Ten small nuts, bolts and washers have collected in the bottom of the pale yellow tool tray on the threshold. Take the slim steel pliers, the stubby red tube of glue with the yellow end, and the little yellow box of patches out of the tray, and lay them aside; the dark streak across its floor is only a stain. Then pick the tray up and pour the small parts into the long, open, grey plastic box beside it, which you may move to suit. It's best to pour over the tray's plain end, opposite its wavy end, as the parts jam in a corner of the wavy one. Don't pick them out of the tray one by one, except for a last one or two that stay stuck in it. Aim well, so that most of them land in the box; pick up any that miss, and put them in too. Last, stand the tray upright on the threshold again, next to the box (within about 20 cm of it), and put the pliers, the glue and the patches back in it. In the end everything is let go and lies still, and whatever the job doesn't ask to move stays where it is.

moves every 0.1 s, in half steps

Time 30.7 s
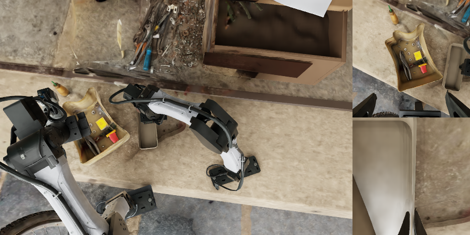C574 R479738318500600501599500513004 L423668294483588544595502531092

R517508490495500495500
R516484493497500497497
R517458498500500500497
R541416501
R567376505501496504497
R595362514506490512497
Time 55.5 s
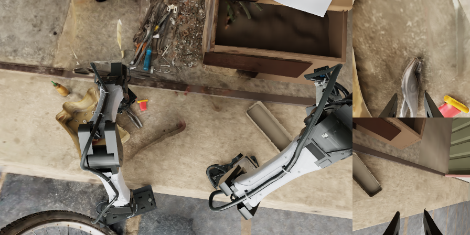C574 R604647300556571543577437503030 L447738333492600505572503569034

L477390501513504499500
L464348494518506500500
L440340476527510500509
L420360457531512501509
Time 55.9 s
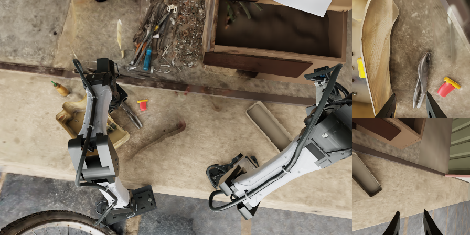C574 R604647300556571543577437503030 L439721330491599511572499569040

L404436420527516498513
L400504394519520496509
L435560425515524495500
L474582463517528498500
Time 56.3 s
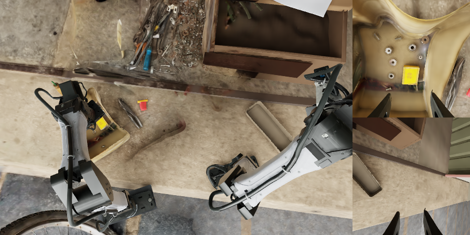C574 R604647300556571543577437503030 L421723316490597522574492567051

L508570492513526497500
L518546494505518495500
L510514502505510497500
L507502504505506497500
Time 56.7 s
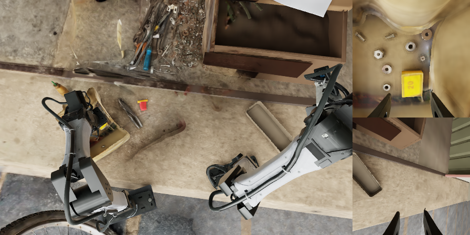C574 R604647300556571543577437503030 L422732315492596526579490560051

L506498501
L506496501
L506496501
L505494503
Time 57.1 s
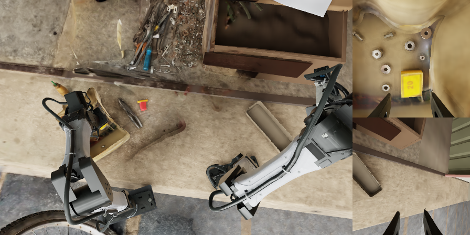C574 R604647300556571543577437503030 L423732315493596526580490560051

L503494503
L501494502
L500494502
L500494502
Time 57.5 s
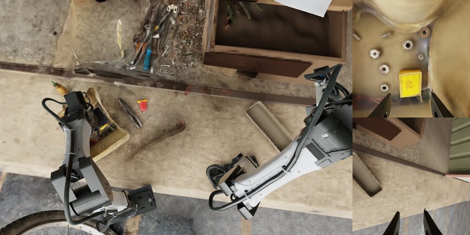C574 R604647300556571543577437503030 L423732315495596526580488559051

L500494502
L500494502
L500494502
L500496502
hold
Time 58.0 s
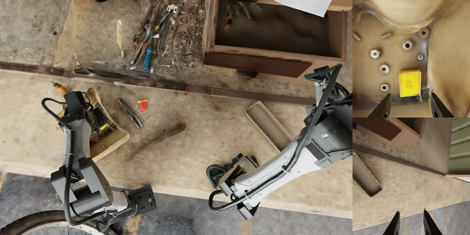C574 R604647300556571543577437503030 L423732315495596527580488559051

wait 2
L501512502
L501524502
L505540497
L508550494494502499500
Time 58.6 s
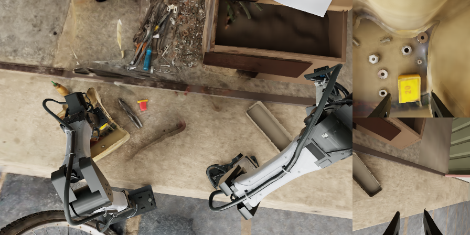C574 R604647300556571543577437503030 L422733316493595530580487558051

L508554492492502498500
L509560490491502496500
L509554488489502495500
L509546488489502495500
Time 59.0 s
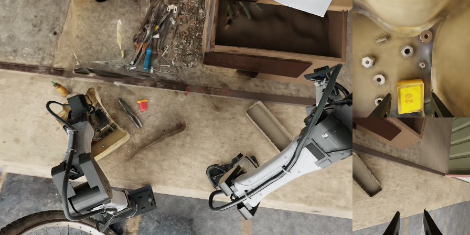C574 R604647300556571543577437503030 L422738316493595531580487558051

L508536492491502496474
L508530492491502496474
L509530490491502496487
L509528490491502496500
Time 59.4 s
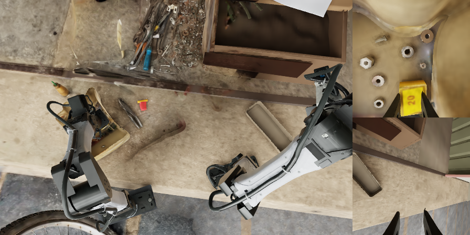C574 R604647300556571543577437503030 L422739316493595531580487558025

L509528490491502496500
L509528490491502496500
L508524492493502496500
L508522492493502496500
L507482489494500499500
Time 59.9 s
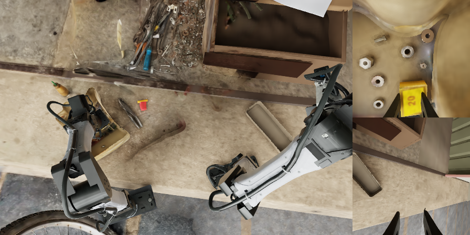C574 R604647300556571543577437503030 L422739316493595530580487558025

L507444487498500500500
L520394466500508502500
L530344462508516508500
L559334458513536513500
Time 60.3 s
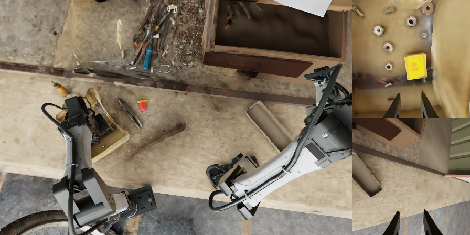C574 R604647300556571543577437503030 L428726306497597523582490556025

L589352453513550515500
L621404432507564516500
L630438420506568518500
L626498410506568520500
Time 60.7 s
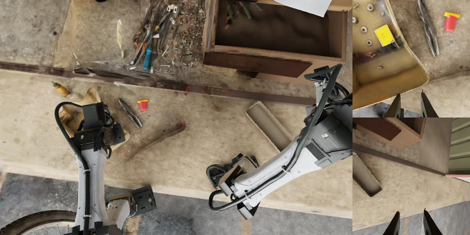C574 R604647300556571543577437503030 L446710296500596528596492528025

L616548408501566521500
L579602434498550518500
L548632464497534514500
L520624476493518511500
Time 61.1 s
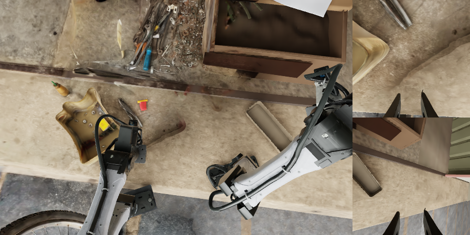C574 R604647300556571543577437503030 L465728284504596528600498493025

L509604478492512508500
L505568489497508505500
L502550490497506505500
L501526494497504505500
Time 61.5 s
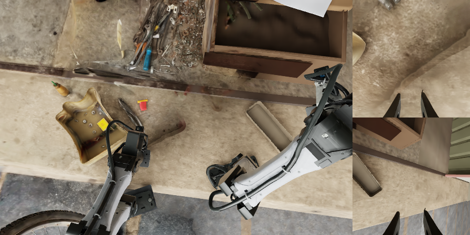C574 R604647300556571543577437503030 L466739283504597526599499489025

L499512496
hold
hold
hold
L491474504503504503500
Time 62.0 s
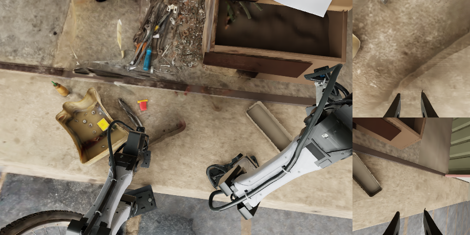C574 R604647300556571543577437503030 L466741282503597524599500488025

L486450507503508503500
L472392524508520500500
L459344550517528496500
L444336573525542491509
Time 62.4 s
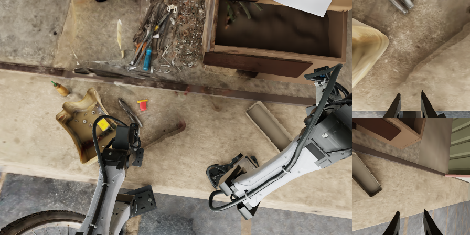C574 R604647300556571543577437503030 L459726283503597522598501482027

L434352581525554489509
L416414593522562487522
L405464607521568482517
L401518606523574483517
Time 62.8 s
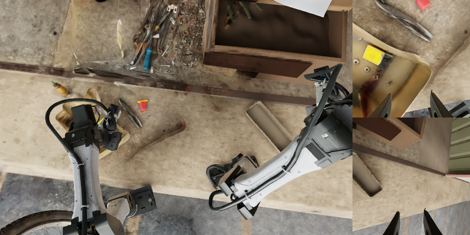C574 R604647300556571543577437503030 L442715298515596526593496463052

L400540610531578483510
L416558595536574488505
L429566584537566490500
L465554553530546493500
